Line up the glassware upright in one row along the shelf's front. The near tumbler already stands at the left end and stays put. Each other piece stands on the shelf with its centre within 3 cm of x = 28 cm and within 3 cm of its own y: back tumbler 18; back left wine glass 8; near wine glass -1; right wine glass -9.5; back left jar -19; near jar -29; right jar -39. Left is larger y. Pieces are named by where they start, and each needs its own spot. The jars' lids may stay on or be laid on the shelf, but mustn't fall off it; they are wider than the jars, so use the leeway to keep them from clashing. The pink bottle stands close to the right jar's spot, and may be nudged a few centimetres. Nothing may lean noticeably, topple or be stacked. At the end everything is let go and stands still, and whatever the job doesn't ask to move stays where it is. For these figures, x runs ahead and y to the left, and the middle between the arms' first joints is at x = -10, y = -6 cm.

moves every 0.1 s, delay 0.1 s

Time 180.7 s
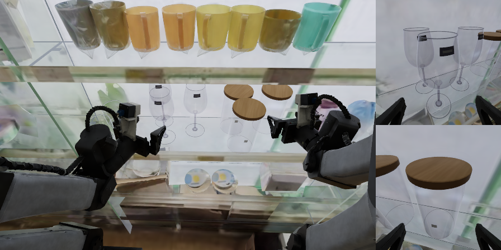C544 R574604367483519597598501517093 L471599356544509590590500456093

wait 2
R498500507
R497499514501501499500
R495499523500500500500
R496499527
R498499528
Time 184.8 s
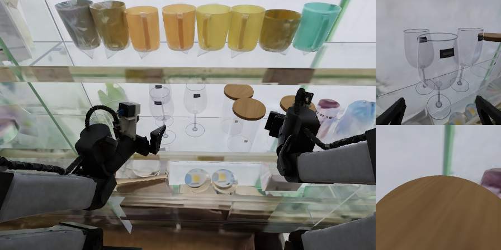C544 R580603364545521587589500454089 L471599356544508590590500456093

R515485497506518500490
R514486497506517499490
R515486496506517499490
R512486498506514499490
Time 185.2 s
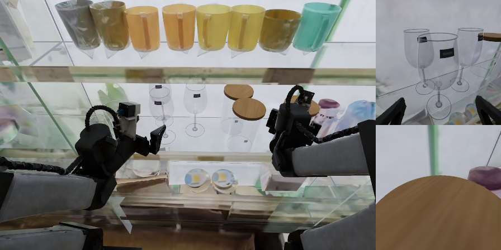C544 R583603364557521579581500441089 L471599356544508590590500456093

R510486497506510499490
R507486497506507499490
R506486498506505499490
R505486499506504500490
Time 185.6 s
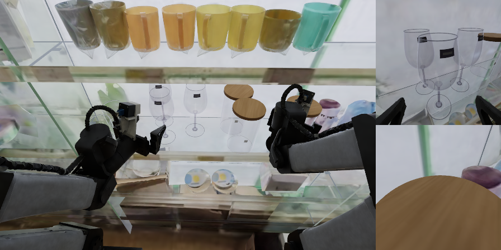C544 R585603363563521575577500436089 L471599356544508590590500456093

R504486499506503499490
R504486500506503500490
R503486501505502500490
R502487502505501500490
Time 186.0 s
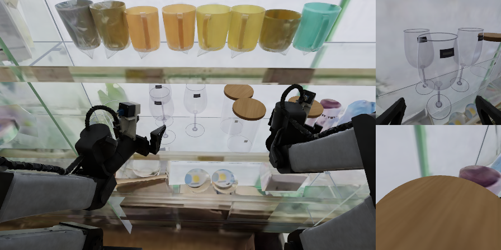C544 R586603363565520573575499434089 L471599356544508590590500456093

R501487502505500500490
R500489502505500500490
R500490501504500500490
R499491501504500500490
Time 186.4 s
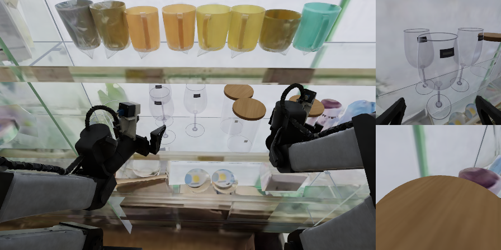C544 R586602363566519573574500433089 L471599356544509590590500456093

R500492501503500500490
R500494501
R500497501
hold
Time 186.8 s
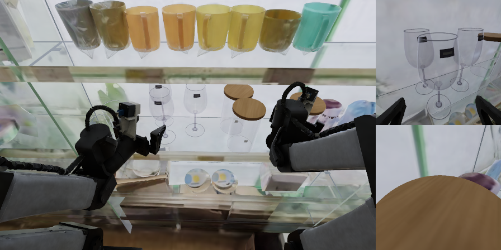C544 R586600363566517573574502433089 L471599356544509590590500456093

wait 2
R501505501498499500490
R503509503497499499490
R503511503497499500490
R503514504497499500490
R502520503494499500490
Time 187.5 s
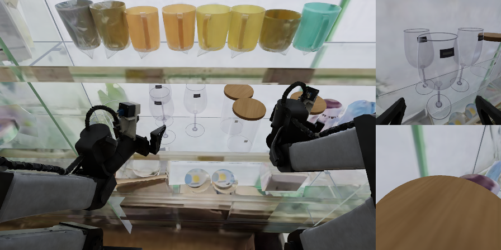C544 R586599364566516573574503433089 L471599356544509590590500456093

R502523502492498500490
R501521501492498500490
R501519500493498500490
R501518500493499500514
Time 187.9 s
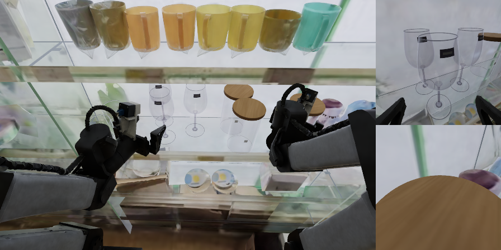C544 R587601364566518573574502433089 L471599356544509590590500456093

R500517500493499500505
R500517500494499500500
R501522498491499500500
R501528496489499500500
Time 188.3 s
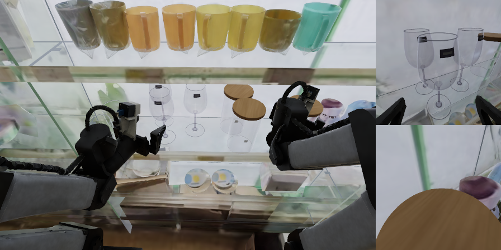C544 R587598365566514574574505433092 L471599356544509590590500456093

R500529495488498500500
R496522493492497500500
R492512490496497500500
R490505488499496500500
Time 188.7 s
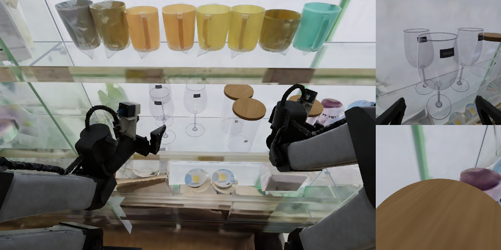C544 R587603364565518573575502433092 L471599356544509590590500456093

R488499488500495499500
R487496486501495499500
R486495486501494499500
R483496482501492499500
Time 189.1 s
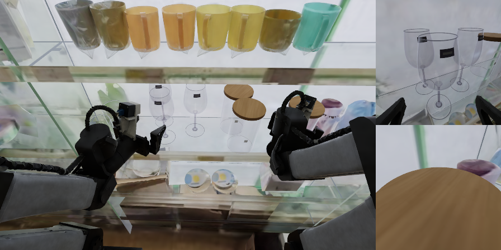C544 R585604360563519575576501436092 L471599356544509590590500456093

R481498478501490499500
R476500472500486499500
R472501468500482499500
R477502477499485499500
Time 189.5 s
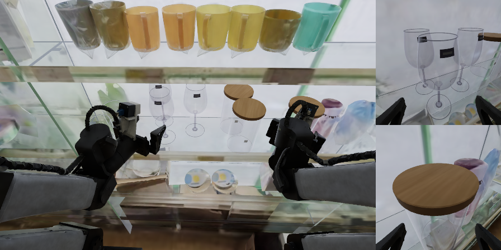C544 R580603352556517581582502443092 L471599356544509590590500456093

R473504479498482499500
R467508479496480498500
R470510480495482498500
R466510482495480498500
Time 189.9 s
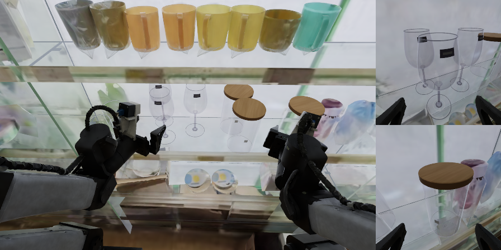C544 R571599343540511591591505460092 L471599356544509590590500456093

R462514483493478497500
R453519484491474497500
R453517488492474497500
R465517493492481497500
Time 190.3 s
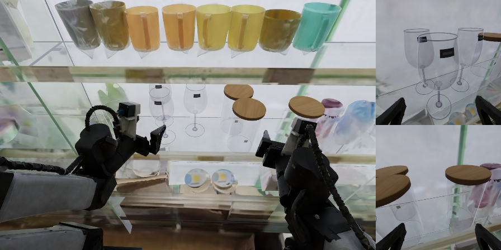C544 R561598339522510597597505477092 L471599356544509590590500456093

R469520499491484496500
R472513502495486497500
R472508504497486498500
R476502504500488499500
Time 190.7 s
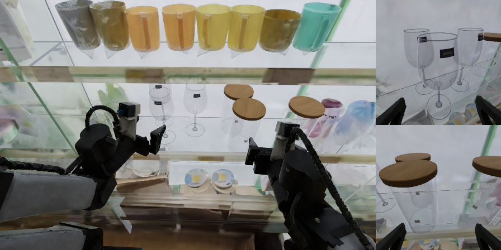C544 R553603339507518598600502492092 L471599356544509590590500456093

R480495506502490500500
R484492507503492500500
R486492508504493500500
R487488508505494501500
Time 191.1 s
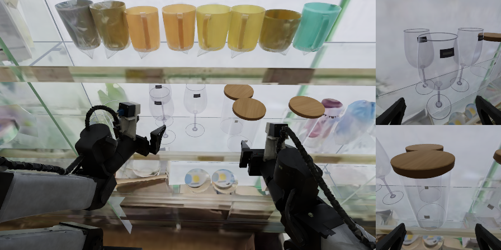C544 R548606341500522598600500500092 L471599356544509590590500456093

R487485509506494501500
R488484509506495501500
R489483508506495502500
R491481506506496502500
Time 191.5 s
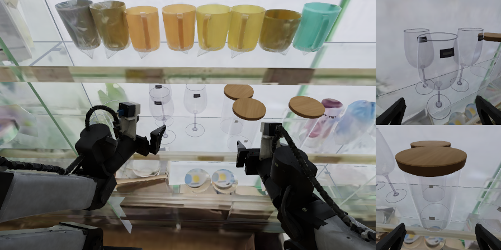C544 R546607342496523597600500504092 L471599356544509590590500456093

R493481505506497502500
R494483504506498501500
R494485503505498501500
R495486503505498501500
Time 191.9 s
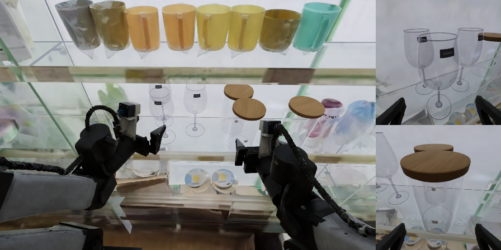C544 R545606343495521598600500505092 L471599356544509590590500456093

R496488502504499501500
R497492501503499500500
R498496500
hold
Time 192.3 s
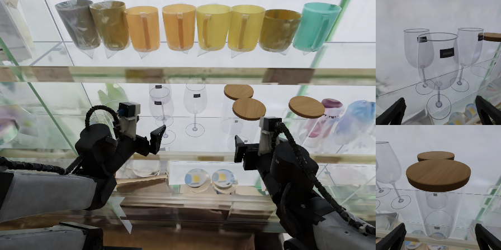C544 R544603344493517598600501507092 L471599356544509590590500456093

hold
hold
R499501507
R499501515
R498501524
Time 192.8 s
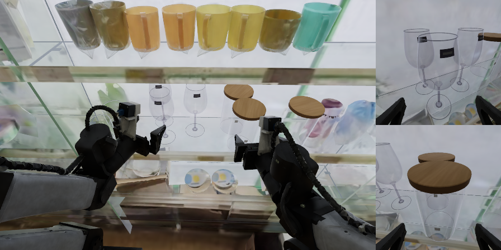C544 R543603345493518598600500507092 L471599356544509590590500456093

R498499528500500501500
R500494530
R500491530504500502500
R500490527504500502500
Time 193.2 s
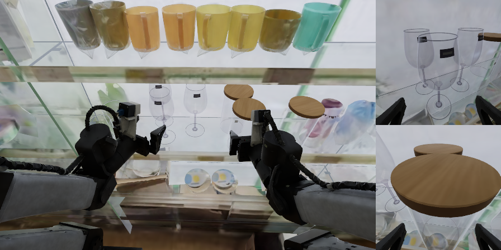C544 R542606353493523597600500507092 L471599356544509590590500456093

R500494524503500501500
R501496517
R502499513
R503500506
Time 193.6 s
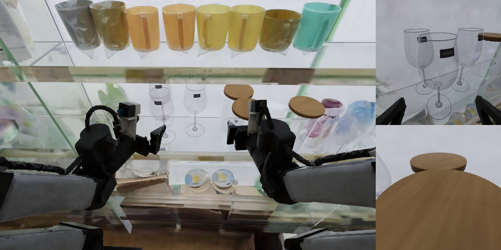C544 R541604361493520598600500507092 L471599356544509590590500456093

R503501503
R503502501499500500483
R504503501499500500483
R503503501499500500490
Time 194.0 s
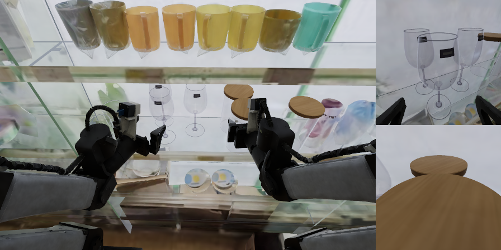C544 R541604362492519598600500508087 L471599356544509590590500456093

R503503501499501500490
R503503500499501500490
R503497500501501500490
R503491499502501501490
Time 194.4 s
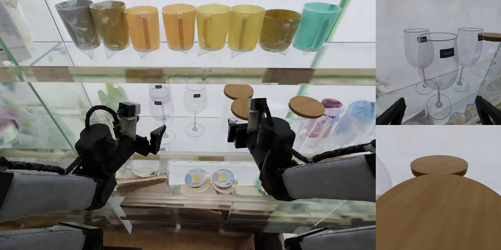C544 R541604362492519598600500509087 L471599356544509590590500456093

R502485498503501501490
R502480497504501502490
R507480498505502502490
R512481501505503502490
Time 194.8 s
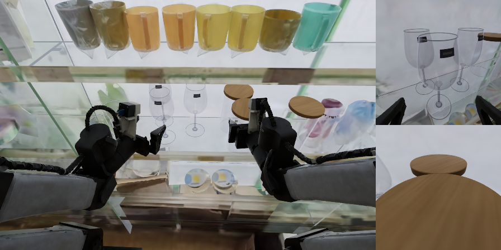C544 R542604361492521598600500508087 L471599356544509590590500456093

R516481504506504502490
R516481504506504502490
R516481505507504501490
R517481505507504501490
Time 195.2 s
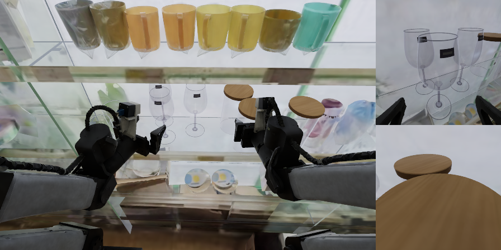C544 R548603362497521598600500503087 L471599356544509590590500456093

R521481506507507501490
R522481507507508501490
R518481507507508501490
R515482507506512501490
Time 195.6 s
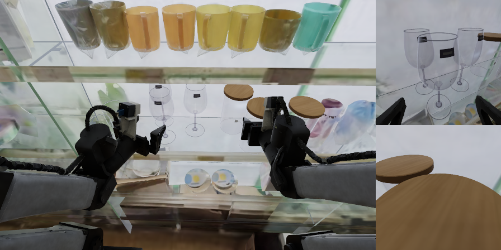C544 R554603362503521598600501497087 L471599356544509590590500456093

R515482506506516501490
R512482505506514501490
R507483504507516502490
R503484503507518503490
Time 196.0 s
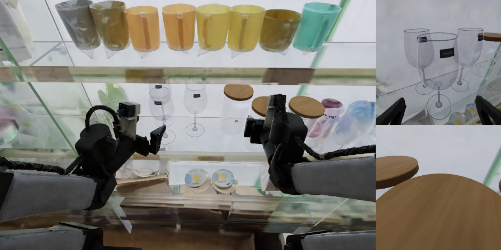C544 R558603364514522597599499486087 L471599356544509590590500456093

R501485502506522503490
R503486500506525504490
R508486499506528504490
R512487498506530504490
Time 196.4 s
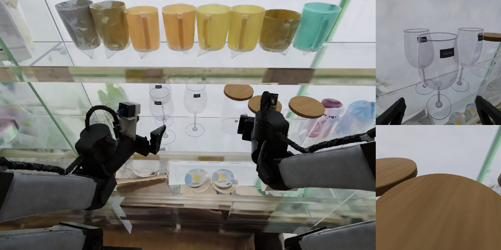C544 R556603365529522593596498471087 L471599356544509590590500456093

R516488496506530503490
R518488494506528503490
R518489493506525502490
R516489493505522502490
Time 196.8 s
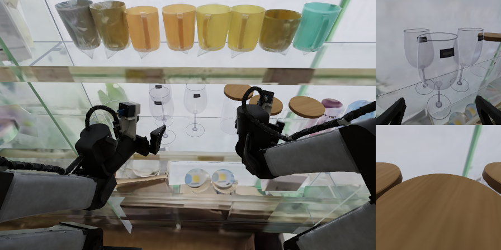C544 R558603365549522584587498450087 L471599356544509590590500456093

R511489494505516502490
R507489494505511502490
R504490495506508501490
R502490496506506501490
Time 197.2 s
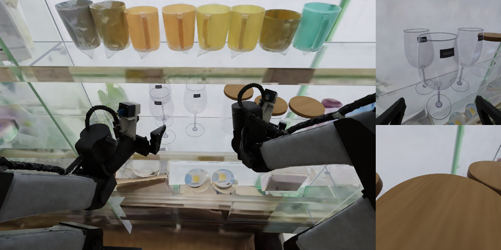C544 R561603365559522578580498440087 L471599356544509590590500456093

R501489497506505501490
R500489497506504502490
R501489498505504501490
R501490499505503501490
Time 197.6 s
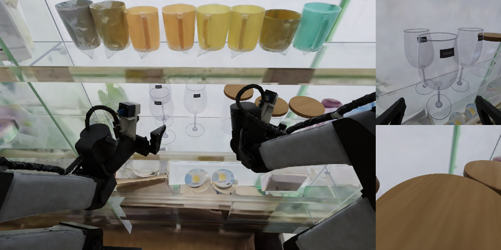C544 R561603364561521576578499438087 L471599356544509590590500456093

R501491500504502501490
R500494500
R499496500
R499497501
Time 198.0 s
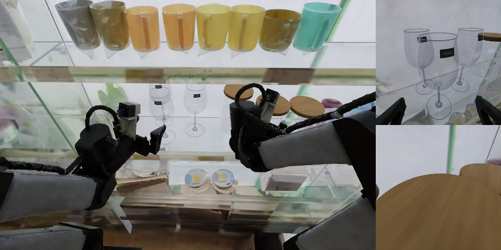C544 R562601364563519575576501435087 L471599356544509590590500456093

R499497501
R500498501
hold
hold
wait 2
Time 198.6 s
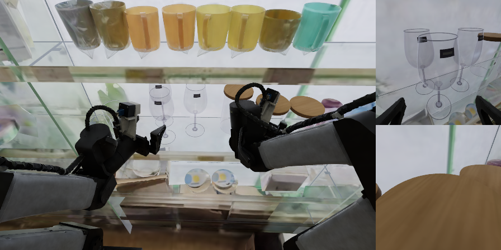C544 R562600364563518575576502436087 L471599356544509590590500456093

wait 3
R501506501498499499490
R502510502498498499490
R502515502496498498490
R503521500494499497490
R504523498492500497490
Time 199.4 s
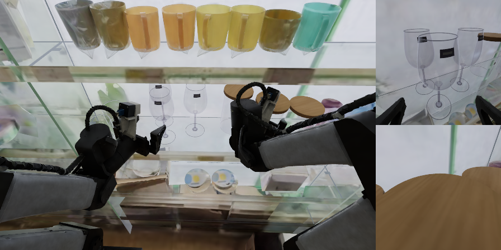C544 R561600365562517577577505437087 L471599356544509590590500456093

R504523497492500497490
R505519496493500497514
R505519496493500497507
R505519496493500497506
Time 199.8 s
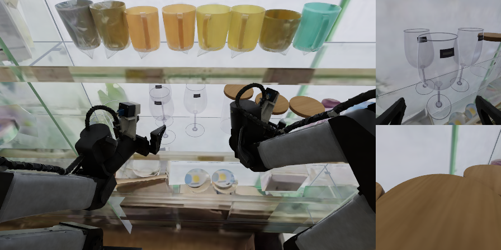C544 R561600365562517577577505437090 L471599356544509590590500456093

R505522495491500496500
R504523494490500496500
R502521495491499496500
R498513493494499498500
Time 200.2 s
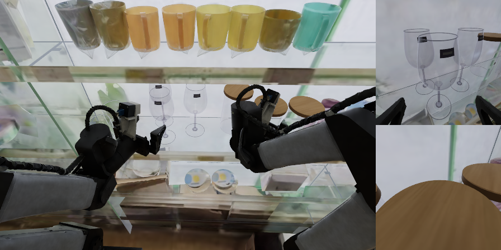C544 R562602365562518576577503436092 L471599356544509590590500456093

R494505491498500499500
R490501489
R488498486
R488496484
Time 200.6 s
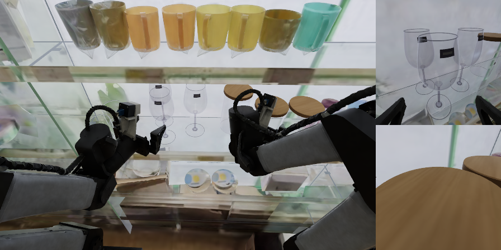C544 R561605363562520576578498437092 L471599356544509590590500456093

R489494482503502502500
R485493476504501502500
R481495471504501501500
R473495471505498500500
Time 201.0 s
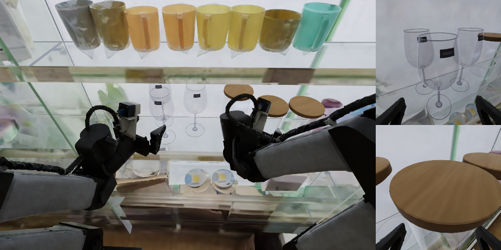C544 R555605358560520577579498439092 L471599356544509590590500456093

R468495473506496499500
R470495477507495499500
R469494490506494500500
R467492503506493501500
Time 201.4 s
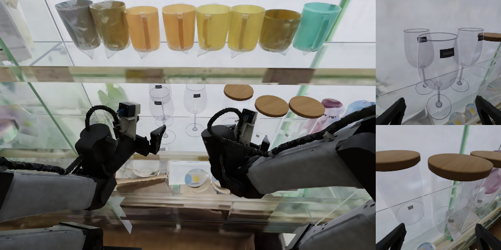C544 R544606351553517583584497446092 L471599356544509590590500456093

R463491512505491502500
R468489523505492502500
R476486529505492503500
R482487531505493503500
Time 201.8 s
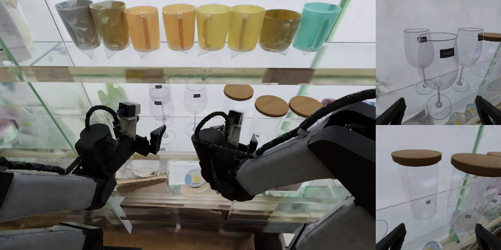C544 R535606354547515587588496453092 L471599356544509590590500456093

R487488528504493503500
R488488522504494503500
R490489519504495503500
R492490517504496503500
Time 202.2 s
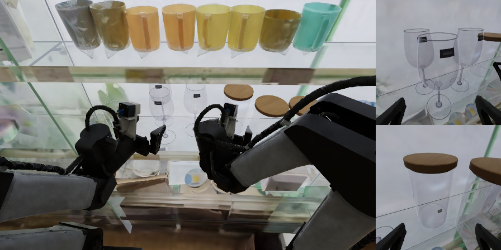C544 R533606361543514589590497457092 L471599356544509590590500456093

R494491516503497503500
R495491515503497503500
R495491514503497503500
R496492514503497503500
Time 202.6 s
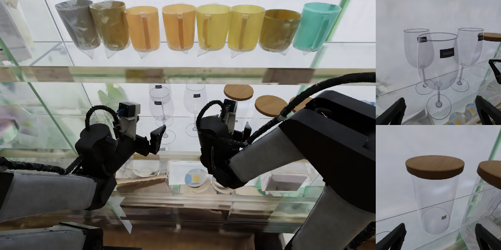C544 R534605364542514590591498458092 L471599356544509590590500456093

R495493513503497502500
R494492510503497502500
R493492508503498503500
R494491506503498503500
